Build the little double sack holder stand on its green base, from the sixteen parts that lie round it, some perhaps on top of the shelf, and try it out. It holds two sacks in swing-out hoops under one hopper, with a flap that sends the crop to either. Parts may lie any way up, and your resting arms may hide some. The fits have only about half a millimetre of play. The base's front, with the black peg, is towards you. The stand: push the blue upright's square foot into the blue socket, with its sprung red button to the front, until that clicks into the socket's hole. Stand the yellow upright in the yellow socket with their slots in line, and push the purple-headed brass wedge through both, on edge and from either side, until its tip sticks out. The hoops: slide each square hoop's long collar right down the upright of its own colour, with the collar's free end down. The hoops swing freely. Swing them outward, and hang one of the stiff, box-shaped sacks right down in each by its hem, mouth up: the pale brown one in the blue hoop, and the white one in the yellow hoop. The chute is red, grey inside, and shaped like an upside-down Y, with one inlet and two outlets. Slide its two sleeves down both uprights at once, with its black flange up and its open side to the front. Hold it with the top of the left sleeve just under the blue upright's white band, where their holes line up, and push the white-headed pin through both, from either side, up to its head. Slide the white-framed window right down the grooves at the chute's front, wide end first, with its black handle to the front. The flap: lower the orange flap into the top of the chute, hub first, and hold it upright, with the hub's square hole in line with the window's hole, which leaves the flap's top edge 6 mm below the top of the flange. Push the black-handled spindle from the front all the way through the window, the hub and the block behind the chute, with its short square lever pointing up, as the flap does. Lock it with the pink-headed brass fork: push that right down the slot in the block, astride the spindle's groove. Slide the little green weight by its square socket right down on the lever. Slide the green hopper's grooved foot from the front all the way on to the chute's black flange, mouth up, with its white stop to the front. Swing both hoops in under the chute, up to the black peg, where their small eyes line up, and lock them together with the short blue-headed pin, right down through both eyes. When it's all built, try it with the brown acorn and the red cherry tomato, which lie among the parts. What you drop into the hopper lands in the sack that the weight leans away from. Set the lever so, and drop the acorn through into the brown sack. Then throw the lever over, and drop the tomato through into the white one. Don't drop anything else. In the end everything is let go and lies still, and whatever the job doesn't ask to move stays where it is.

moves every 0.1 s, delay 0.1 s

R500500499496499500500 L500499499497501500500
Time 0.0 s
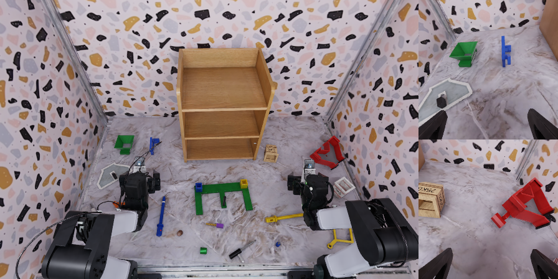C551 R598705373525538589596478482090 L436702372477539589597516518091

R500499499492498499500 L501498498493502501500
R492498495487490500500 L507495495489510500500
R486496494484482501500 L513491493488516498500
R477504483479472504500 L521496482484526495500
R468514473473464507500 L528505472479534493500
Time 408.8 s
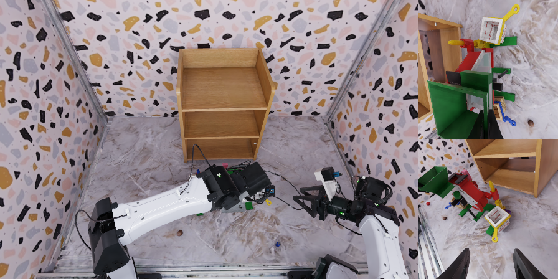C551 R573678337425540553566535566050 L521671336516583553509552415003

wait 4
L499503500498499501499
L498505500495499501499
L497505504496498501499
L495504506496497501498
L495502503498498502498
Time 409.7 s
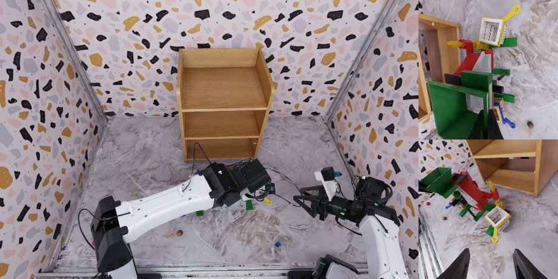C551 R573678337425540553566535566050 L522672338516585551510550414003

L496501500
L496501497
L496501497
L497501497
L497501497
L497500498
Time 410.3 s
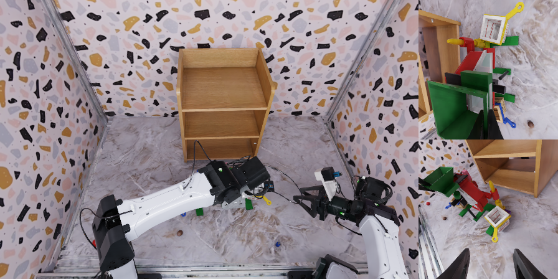C551 R573678337425540553566535566050 L521673339514585550511549414003

L498500498
hold
hold
hold
hold
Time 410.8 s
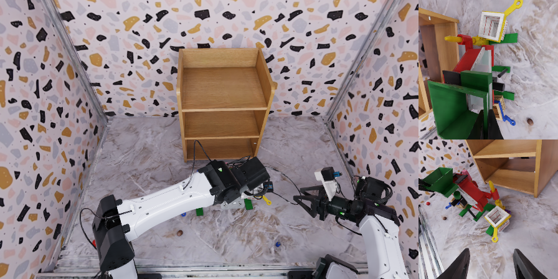C551 R573678337425540553566535566050 L521673338513586550510549413003

hold
L502500501500500498499
L503500503
L502500503501501498499
L501499505
L500500505
L499500505501501500499
L499500504
L499500504
L499500504
L499500503
L499500503
L499500503
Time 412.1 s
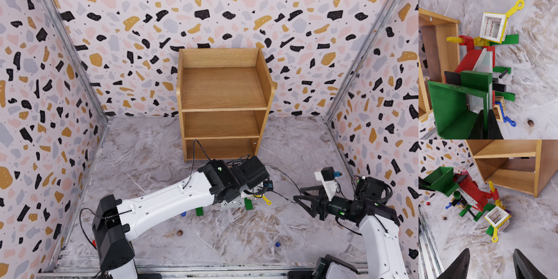C551 R573678337425540553566535566050 L521673339514585550510549413003

L499500503
L500500502
hold
hold
hold
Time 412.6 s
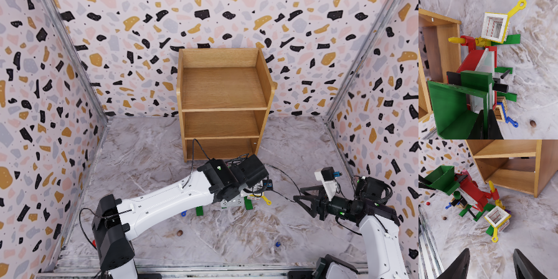C551 R573678337425540553566535566050 L521673340514585551510550414003

hold
hold
hold
hold
hold
hold
hold
hold
hold
L500499500
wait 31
L500500501
L499500502
L499500503
L499500505
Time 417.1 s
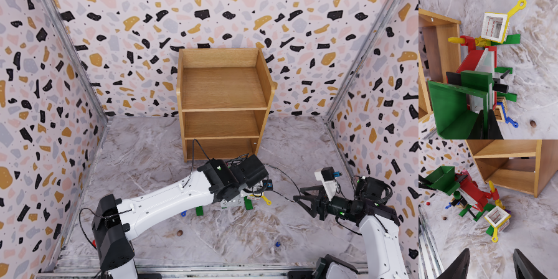C551 R573678337425540553566535566050 L520673340514585550510549414003

L500499507501501500499
L500499508
L500499511
L500499511
L501500513
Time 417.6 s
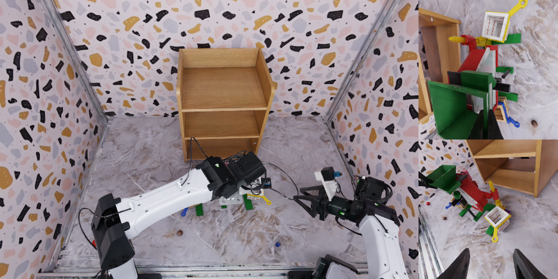C551 R573678337425540553566535566050 L520673341515586549509548413003

L501500514503499500499
L501500514503499500499
L501500516503498500499
L500501517503498501499
L500501517504498501499
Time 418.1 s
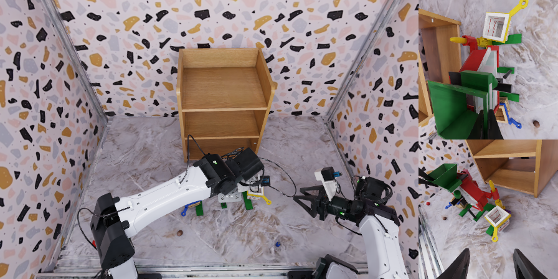C551 R573678337425540553566535566050 L520672343516586548508547412003

L500501518504498501499
L500501519504498501499
L500501519504498501499
L500502518504497501499
L500502517503497501499
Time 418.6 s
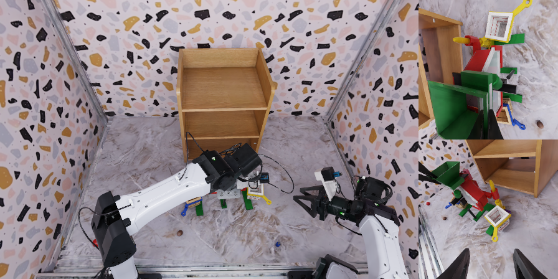C551 R573678337425540553566535566050 L519672345517586548508547412003

L500502516503497501499
L500502515503497501499
L500502512503497501499
L500502511503497501499
L501502511503497501499
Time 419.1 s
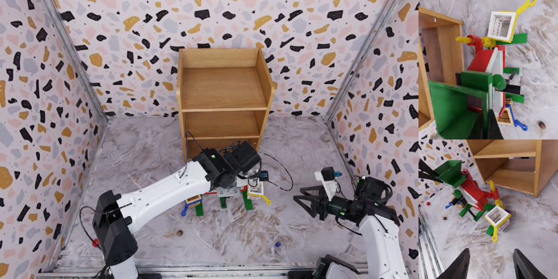C551 R573678337425540553566535566050 L519672347516586548508547412003

L500502510503498501499
L501502507503498501499
L501501503
L501501502
hold
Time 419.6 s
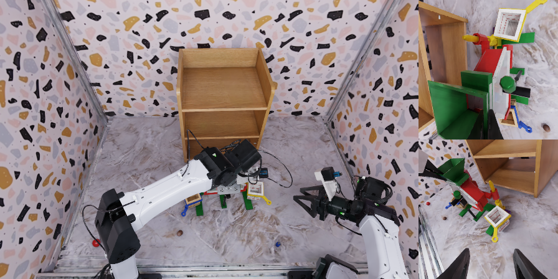C551 R573678337425540553566535566050 L519673349515585550510549413003

hold
hold
L501500499500500500523
L501501499500500500523
L501501498500501500517
L501503495
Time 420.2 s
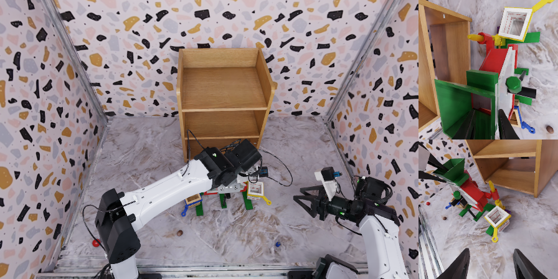C551 R573678337425540553566535566050 L519672351514584553511552415024

L501504494497501500500
L500504495497501500500
R499501506502497500460 L497497491498500500500
R498502512503494500460 L495489488499499500500
R495504527503488500468 L493484485
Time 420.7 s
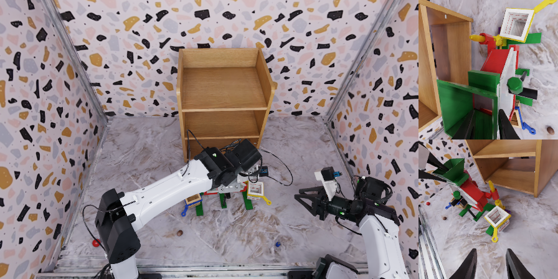C551 R573678337425540553566536566022 L519672351514584553511552415025

R491502539505482500489 L491478483
R486508551507478501500 L487480485498497498500
R482516556509476502500 L483483485496496497500
R475527553509476504500 L484484489496493493500
R472535550508477505500 L489483491497492489500
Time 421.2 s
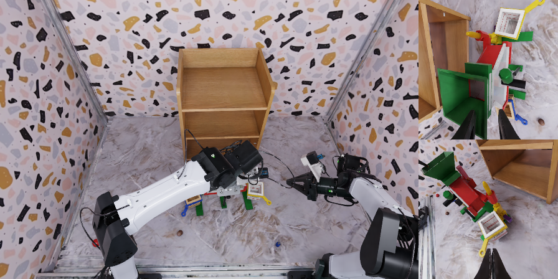C551 R569686354414539532547541578000 L517668346513585551513550414025

R471539539507481505500 L486485492497490488500
R473537530506484505500 L482489493495488488500
R476531517503490504500 L478494492494485488476
R479528510499493504500 L477497492493483487476
R482516506500496504500 L476500490492483485491
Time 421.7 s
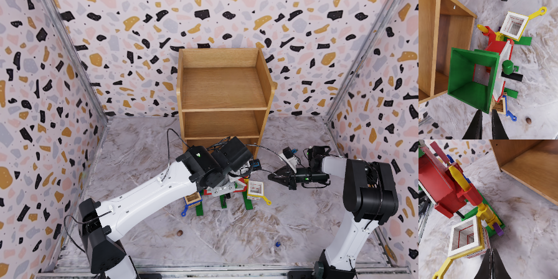C551 R559704366408536512528543586000 L512664344518585550531544416005

R484507507501498503500 L476500489491483484500
R485500508502499503500 L479505495489493482500
R484498507502499503500 L483509502487504481500
R487500502 L480516515489516479500
R491501498498499503500 L481519524493527476500
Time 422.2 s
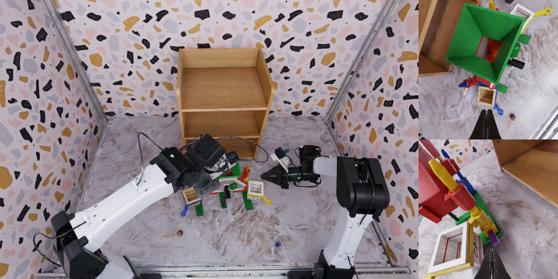C551 R554707369407535510525540588000 L500667344525587543550526418000

R495501496497500502500 L475519531502528473500
R497500496497500502500 L472514536510526470500
R497501496498499502500 L473521533512514471500
R497500495498499502500 L475527532510503473500
R497500495498499502500 L484534520506496476500
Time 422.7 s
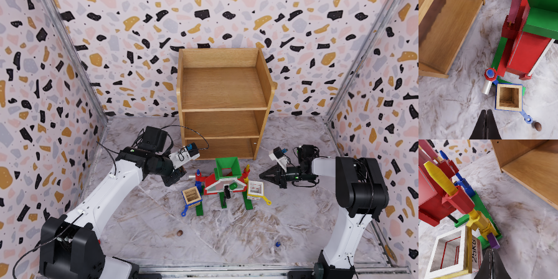C551 R553707370407535511525541588000 L480682359551579535548508413000

R497500495498499502500 L490537513502492479500
R497501496 L498538506499491484500
R498500498 L502538502497490488500
L508528503499493490500
L512520506500496492500
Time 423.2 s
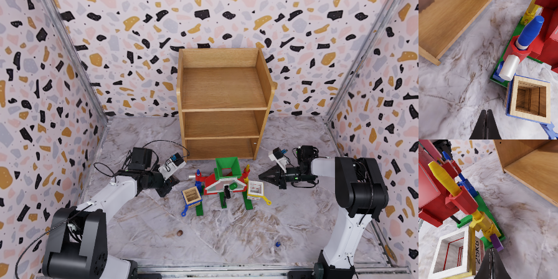C551 R552707369406534510524542588000 L474701360558571539560496420000

L513515504499499494500
L512516498496502496500
L508512494496502497500
L506508494497502497500
L505503494498502497500
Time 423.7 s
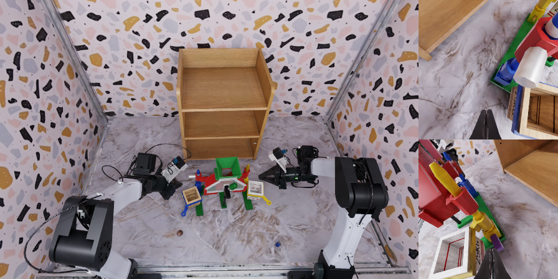C551 R552707369406533509524542587000 L476708362559571539563491423000

L505502494499502497500
L505502494499503498500
L505502494499503498500
L505501495499503498500
L504502495499502498500
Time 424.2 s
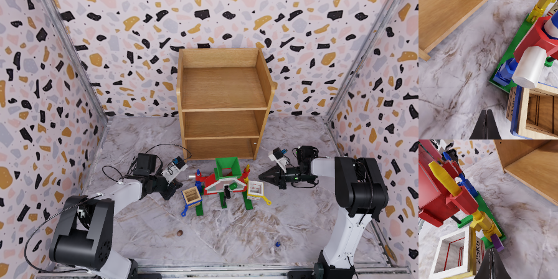C551 R552707369406533509524543587000 L477708361560570539562490422000

L502502497
L501501498
hold
hold
hold
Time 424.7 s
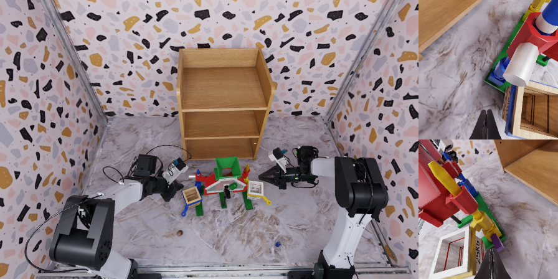C551 R552707369406533509524543587000 L478709360561570537561488422000

R501503499501500498500 L501495500
R502505498501501497500 L502491499503499500500
R501505494501501497500 L504491494
R500505489501501497500 L506491490
R498502487502501497500 L506492489
R497497488504501497500 L506494490502497500500
R495493490507501497500 L506496491502496501500
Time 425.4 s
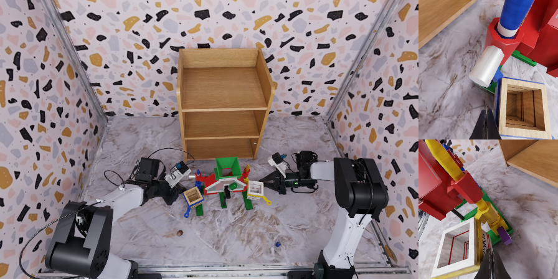C551 R551710364406534508524547585000 L481707356563568536559488420000

R494492492507502497500 L506497492502496501500
R492493494507502497500 L508496495502496501500
R491493495507502498500 L508495497502495501500
R489493497507502498500 L509498498501495502500
R489492498507503498500 L510502497500495502500
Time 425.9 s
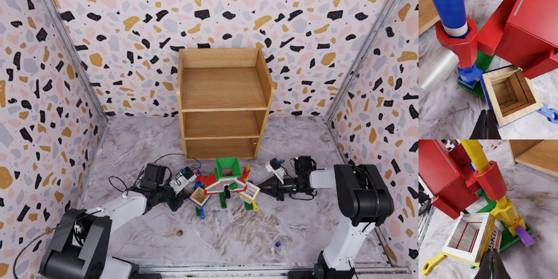C551 R548710357406534508524546586000 L486708350564568535558488419000

R487492500507503498500 L512498502501494502500
R486491502507504498500 L513492507503494501500
R485491504507504498500 L514491510503494500500
R485491506506504498500 L514491512503494500500
R486491506506503498500 L514492512503495500500
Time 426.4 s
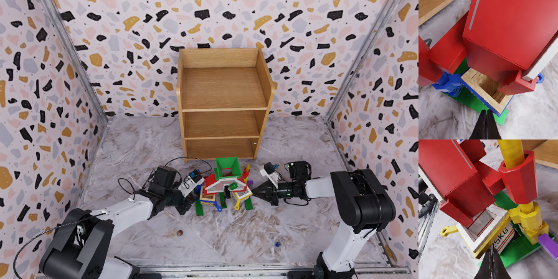C551 R541710353406534508524547585000 L493708348564569534558487419000

R487491505506502498500 L514492512504496500500
R492492504506502499500 L509491513504496500500
R495492504506502499500 L506490513504496500500
R499493505506502499500 L506489513504497499500
R499492506506502499500 L506488512504498498500
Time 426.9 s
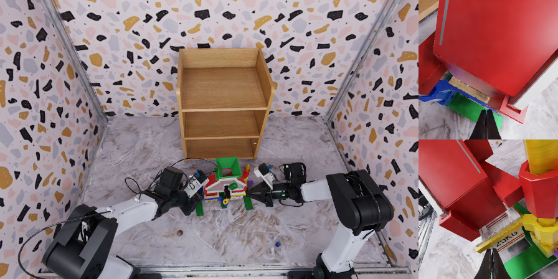C551 R537710352406534507524548585000 L496709347562570535559487420000

R503492505506501500500 L501490509504498499500
R506491503506500500500 L495493507503498500500
R507491504507500500500 L494495505503498500500
R506490504507500501500 L494497504502498500500
R504488506508500501500 L495497503
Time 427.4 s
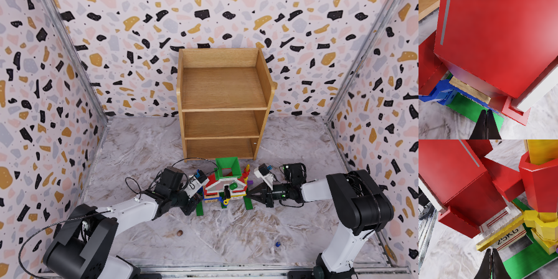C551 R538710351406535506524549584000 L496709347562570535559487420000

R503488506508500501500 L495496504
R502488506508500501500 L496495504
R502488506508500501500 L496495504
R502488506508500501500 L496495504
R501490506507500500500 L497494504
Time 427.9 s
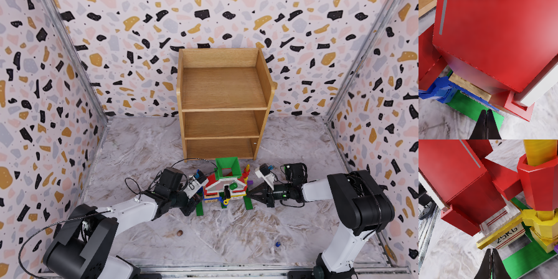C551 R538710351406534507524548584000 L495710347562571534559487421000

R501493504505500500500 L497494504
R500497503503500500500 L498496503
R500498503 L499498503
R500499503 L499500502
R500499502
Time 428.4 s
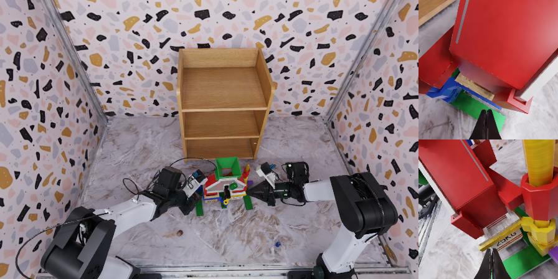C551 R539707352406533508523544587000 L495708348562569536560488421000

hold
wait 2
R502501499 L497500499499500501500
R504501497499499500500 L495499497498500502500
R508500495 L489494493
R511498493497498500500 L485489489497501500500
